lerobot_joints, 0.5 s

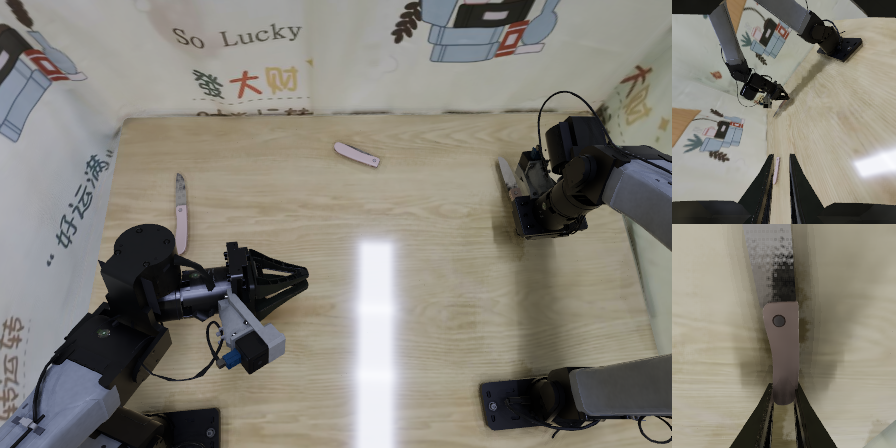R joints -5 98 58 -50 2 -6, 280 -339 26, -1 -2 -100, 2 -100 2, 21. L joints -26 64 29 7 55 79, 198 58 187, 9 -96 -27, -58 17 -80, 18. Camera 108 17 705, 30 -3 -95, -9 -100 0
{"right_j1.pos": -5.2, "right_j2.pos": 98.3, "right_j3.pos": 58.0, "right_j4.pos": -50.3, "right_j5.pos": 1.6, "right_j6.pos": -6.0, "right_grip.pos": 23, "left_j1.pos": -26.3, "left_j2.pos": 63.6, "left_j3.pos": 28.8, "left_j4.pos": 7.0, "left_j5.pos": 55.0, "left_j6.pos": 79.3, "left_grip.pos": 19}

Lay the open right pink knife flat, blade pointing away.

{"right_j1.pos": -5.8, "right_j2.pos": 99.9, "right_j3.pos": 56.4, "right_j4.pos": -47.7, "right_j5.pos": 0.1, "right_j6.pos": -4.8, "right_grip.pos": 42, "left_j1.pos": -26.3, "left_j2.pos": 63.6, "left_j3.pos": 28.8, "left_j4.pos": 7.0, "left_j5.pos": 55.3, "left_j6.pos": 79.6, "left_grip.pos": 20}
